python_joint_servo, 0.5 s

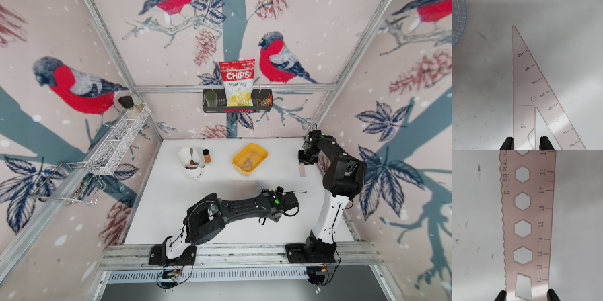R joints -14 129 110 -62 1 2, 459 -421 68, 14 -4 -99, -28 -96 0, 30. L joints -73 124 99 -49 -11 -35, 174 -146 70, 26 -20 -95, -61 -80 0, 18. Camera -52 62 798, 65 0 -76, -1 -100 -1
right.servo_j([-0.239, 2.245, 1.912, -1.077, 0.020, 0.038])
right.gripper.move(0.030)
left.servo_j([-1.278, 2.169, 1.728, -0.852, -0.197, -0.605])
left.gripper.move(0.018)

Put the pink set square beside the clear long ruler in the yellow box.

right.gripper.move(0.000)
left.servo_j([-1.118, 2.143, 1.842, -0.896, -0.181, -0.367])
left.gripper.move(0.004)
